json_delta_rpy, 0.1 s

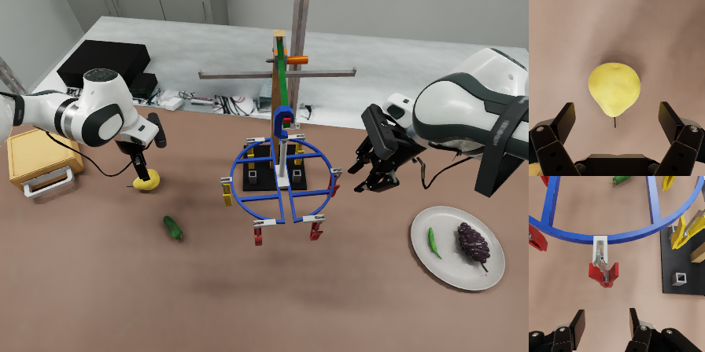R 564 -177 262, -11 44 -89, 97 24 0, 52. L 629 453 90, -4 6 -100, -84 -55 0, 88. Camera 147 -15 839, 56 9 -82, 15 -99 0

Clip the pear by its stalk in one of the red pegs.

{"right": {"position": {"x": -1.8, "y": 1.2, "z": 0.6}, "grip": 0.58}, "left": {"position": {"x": 0.0, "y": 0.0, "z": -1.6}, "grip": 1.00}}
